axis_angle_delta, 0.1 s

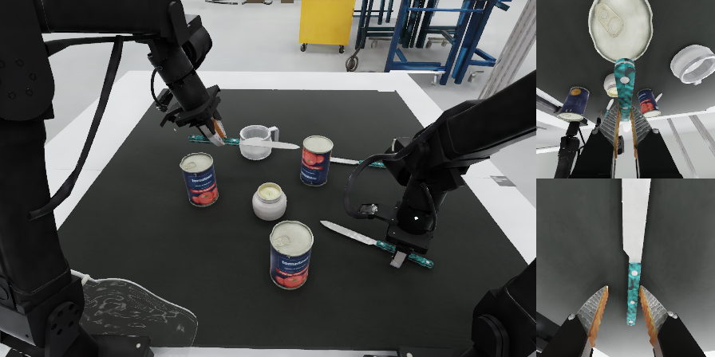R 214 -245 15, -5 0 -100, 89 -45 -5, 41. L 368 118 179, 4 -39 -92, 99 -9 9, 12. Camera -123 -1 491, 76 3 -65, 4 -100 0

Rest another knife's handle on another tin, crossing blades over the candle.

right position: 0.9 0.0 1.8; rotation: 0.03 -1.00 0.00 2.1; gripper: 4.2
left position: 0.0 0.0 0.0; gripper: 0.0
